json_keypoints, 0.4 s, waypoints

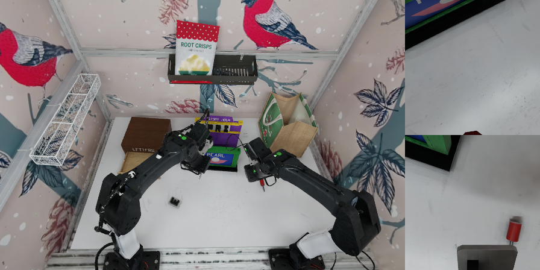R 298 -171 137, 36 -1 -93, 22 -97 10, 6. L 306 46 172, 16 -30 -94, -52 -83 18, 17. Camera -128 72 919, 63 -3 -78, -2 -100 2
{"right": {"points": [253.8, -169.3, 248.7, 294.7, -158.1, 135.7, 300.4, -183.4, 138.3]}, "left": {"points": [286.9, 82.8, 285.1, 296.0, 31.1, 175.6, 315.1, 61.7, 168.9]}}

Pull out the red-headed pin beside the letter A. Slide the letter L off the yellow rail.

{"right": {"points": [252.9, -175.5, 206.2, 244.8, -171.1, 86.1, 251.6, -189.9, 86.6]}, "left": {"points": [270.1, 44.6, 228.8, 252.4, 28.0, 110.9, 259.0, 46.8, 108.9]}}
